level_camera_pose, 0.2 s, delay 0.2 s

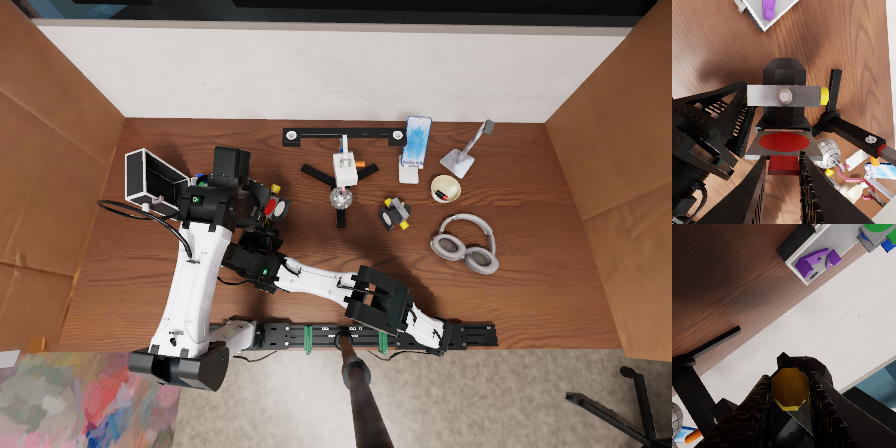R -189 765 282, -13 44 89, -82 -55 15, 22. L -167 644 275, 8 91 40, 41 -40 82, 19. Camera 902, 2 94 33, 100 -2 0
R453691320487544589418445515022 L458661319508591540541460582019

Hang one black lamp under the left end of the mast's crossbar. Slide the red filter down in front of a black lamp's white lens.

R453691320487544589418445515000 L459664319508591540541461582000
